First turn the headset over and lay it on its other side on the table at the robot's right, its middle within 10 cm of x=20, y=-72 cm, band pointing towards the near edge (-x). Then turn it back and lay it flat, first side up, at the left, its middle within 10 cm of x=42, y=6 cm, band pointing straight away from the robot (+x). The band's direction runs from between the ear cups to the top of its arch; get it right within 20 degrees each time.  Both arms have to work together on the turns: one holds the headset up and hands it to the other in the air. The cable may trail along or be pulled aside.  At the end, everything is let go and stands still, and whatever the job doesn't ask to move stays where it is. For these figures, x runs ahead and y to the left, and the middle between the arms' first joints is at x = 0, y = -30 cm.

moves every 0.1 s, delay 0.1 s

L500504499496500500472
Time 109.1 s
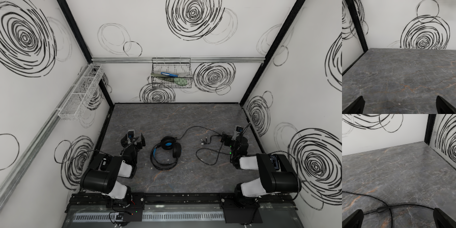C550 R600703376515535592598509481092 L441695371488514598599505512092

L501508497491500499472
L504507497487500497485
L507504498485500494500
L513506498480500491500
L517513495474500489500
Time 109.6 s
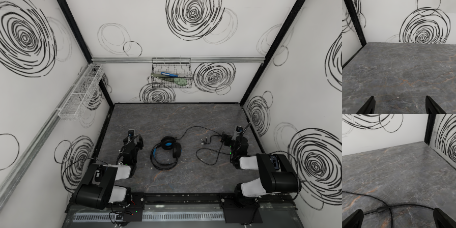C550 R600703376515535592598509481092 L443695370489525596599502510064

L522519488468500487500
L524523482463499485500
L526524473459498484500
L527523465457497483500
L527520456455495484500
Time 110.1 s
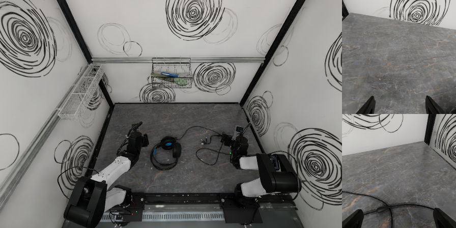C550 R600703376515535592598509481092 L454696368499559581599487510064

L526517449454494485500
L523515442452493487500
L519512436451492489500
L515507432452490491500
L513502430453489493500
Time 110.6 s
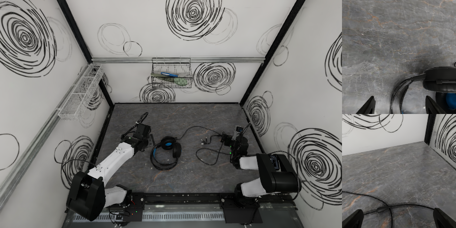C550 R600703376515535592598509481092 L465697354510590543594478525064

L509503436460490496500
L506504444465491498500
L500511458475494501500
L497515472483496503500
L496511482490498503500
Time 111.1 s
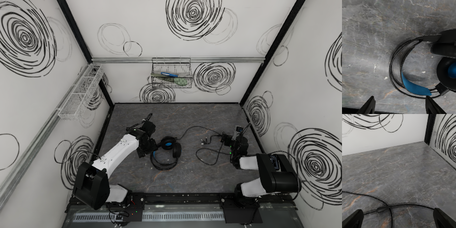C550 R600703376515535592598509481092 L469699340512599512591485539064

L496508486493499502500
L496506487494499502500
L496505488494499502500
L496504488494500502500
L496504488494500502500
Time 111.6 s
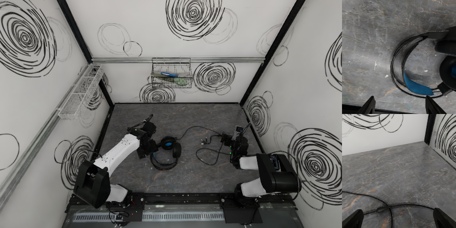C550 R600703376515535592598509481092 L469700339511599510591485540064

L496504489495500502500
L496504491496500502500
L497503494497500502500
L498501497
hold
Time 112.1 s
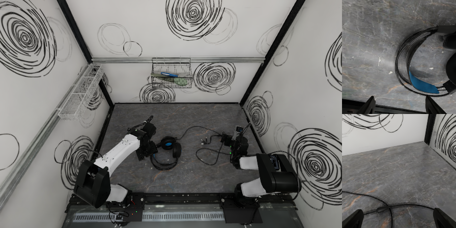C550 R600703376515535592598509481092 L468701336509599505591489540064

hold
L500499502
L500499502
L500499502
L500499502
L500499502
L500499502
L501499502
L500499502
L500499502
L500499502
L500499502
L500499502
L501499502
L503509504
L505519507
L506529508
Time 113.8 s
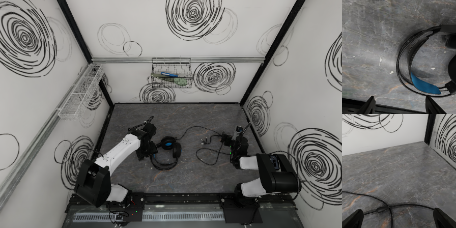C550 R600703376515535592598509481092 L469702337509599505591490540064

L505537505501500501500
L503528503
L504524504
L503521505
L502524503
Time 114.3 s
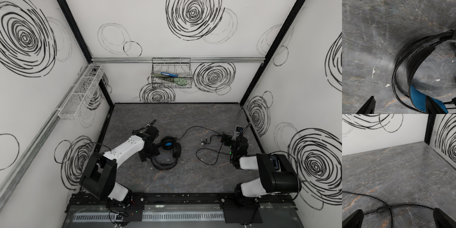C550 R600703376515535592598509481092 L470712339508599506591490540064

L501520500
L501517500
L501514500
L501515498
L500515497
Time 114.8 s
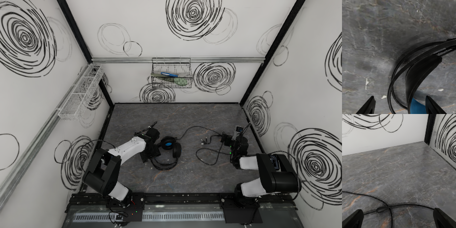C550 R600703376515535592598509481092 L471718340508599507591490540064

L500514497
L499514497
L499513497
L499511496
L499508496
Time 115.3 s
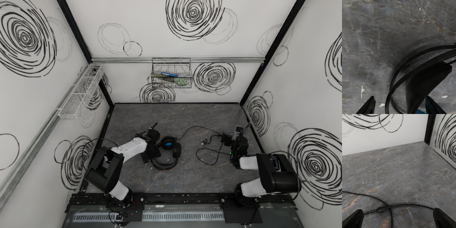C550 R600703376515535592598509481092 L471721340508599507591489540064

L499506496
L498505495
L498506494
L498505495
L499503497
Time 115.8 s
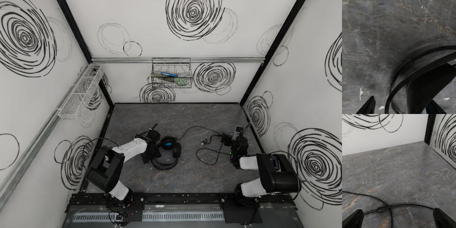C550 R600703376515535592598509481092 L471723339508599506591490540064

hold
hold
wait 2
R500500500500500500481 L499500499500500500460
R500500500500500500481 L499500499500500500460
R500500500500500500490 L499500500500500500460
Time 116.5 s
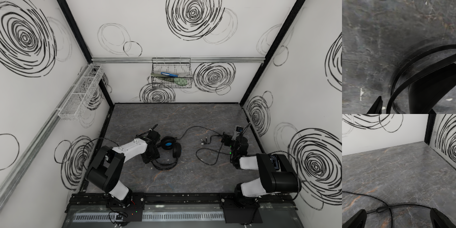C550 R600703376515535592598509481074 L471723339508599506591490540028

L500499500500500499472
L501499500500500499475
L501499500500500499475
L501499500500500499475
R496501498497498502500 L501491500500504499490
R493501496494497505500 L502482500501508499490
R483491497493493512500 L509472511508518498490
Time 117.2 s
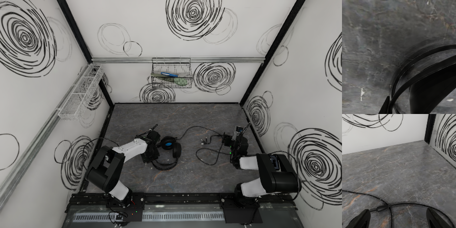C550 R599705375513539591598509482074 L471723339508600506592491539025

R474479501494491518500 L517461523515528495490
R466472505495488523500 L527457538524536492490
R463474505494487526500 L536455549531542489490
R460482500491486527500 L541457551535544488490
R460485498490486528500 L545458551536545488490
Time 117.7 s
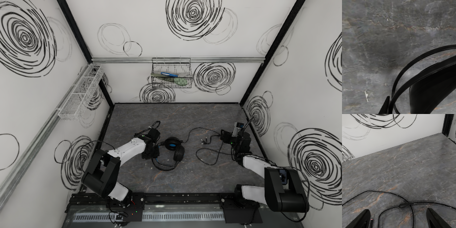C550 R590696376492544590595531493074 L474716344513598517599487501025

R460483496489486527500 L548456549538545488490
R461480496490486527500 L549454546539545488490
R461478495490486526500 L550451542540544488490
R462478493490486526500 L549449537541544488490
R463477491489486526500 L550447533542543489490
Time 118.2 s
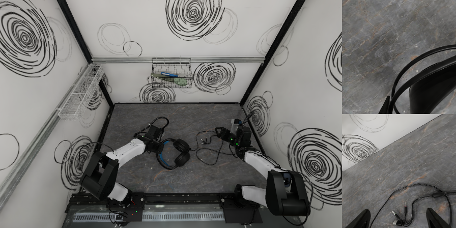C550 R577691375465548581581558500074 L484710356531588536586490449025

R464476490488485526500 L550443530543543489490
R465475489487485525500 L550439526545542489490
R466476488487485525500 L549435523546541488490
R467479486485485524500 L548433517548540489490
R468481485483485524500 L547430513549540489490
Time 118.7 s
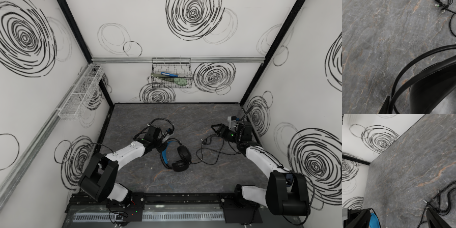C550 R566684372440544567561579502074 L495703361552572546553515416025

R469480484483485523500 L546427508550539489490
R469477483483485523500 L544425505551538488490
R470477481482484522500 L541424499552537488490
R470476480482484522500 L538423494552536488490
R472475479481484522500 L535423489553535488490
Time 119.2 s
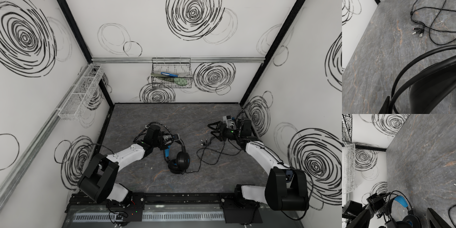C550 R557677368421537549539592493074 L506693361573550546517552416025

R473475478481484521500 L533422485554534488490
R474474478480483521500 L529424480555533488490
R475473478480483520500 L526425475556532488490
R476472477479483520500 L522427471557532487490
R477471476478483519500 L520428468558531487490
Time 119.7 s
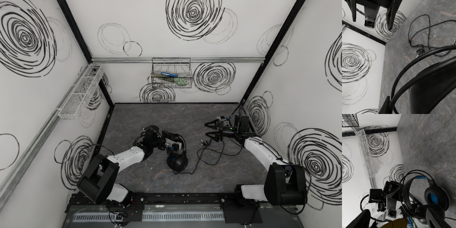C550 R548670362407525528519596477074 L514681356590527534494586449025

R478470477478483518500 L516431464558530486490
R478469479479484517500 L512435461559528486490
R478473483482486514500 L508440459558526486490
R478476486486488511500 L505444458558525486490
R481486490492491507500 L502448463553521486490
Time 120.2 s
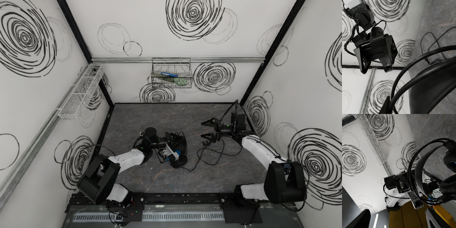C550 R539661355401512509507591459074 L518672344599508512492600500025

R485495493496494504500 L500453467548518486490
R491501496497496502500 L499460476537512487490
R495503497497498501500 L499465484528507489490
R498502498 L499468490521504490490
R499502498 L499470493518502492490
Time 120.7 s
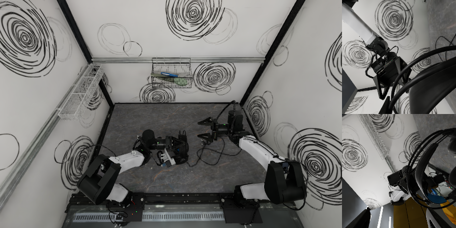C550 R536659354400509504506590456074 L518667338600500500500596528025

R499502498 L499471495516502492490
R499502498 L499472495515502492490
R499502498 L499473496513501493490
R499502498 L499476497511501494490
R499502499 L500481499509500495490
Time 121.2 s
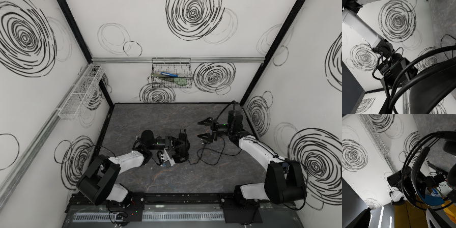C550 R536659354400509504506589456074 L518663336600496497505593536025

L501487501506500496490
L501493502503500498490
L501496503
L501499503
L501502502
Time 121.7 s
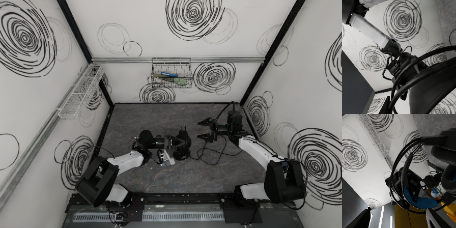C550 R535660354400509503506589455074 L518659336600492496508590542025

L501504502
L500504502
L500504502
L501504502
L501503501
L500502501
